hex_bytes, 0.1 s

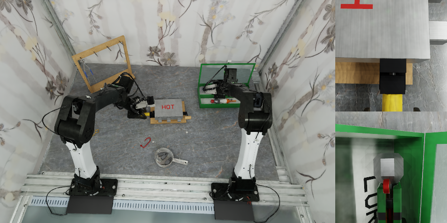R 270 871 692, -25 76 59, -3 -62 79, 17. L -106 842 503, 57 82 3, 5 0 -100, 38. Camera 903, 1 85 53, 100 -1 0

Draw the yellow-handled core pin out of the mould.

8038007F97F87FE7FDA9D800800800800800800FFF
